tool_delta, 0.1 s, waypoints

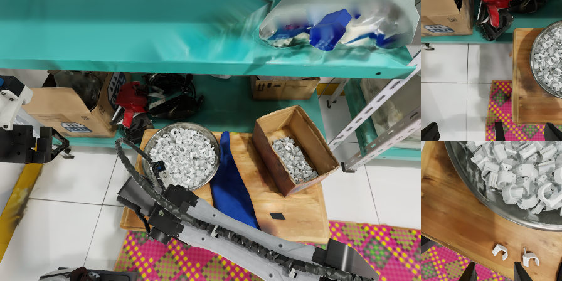R -119 593 118, -18 95 27, 93 7 37, 35. L -359 392 206, 4 89 46, 100 -1 -7, 93. Camera 686, -3 89 46, 100 3 0

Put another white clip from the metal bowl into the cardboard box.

R517527499488498528501 L500500500
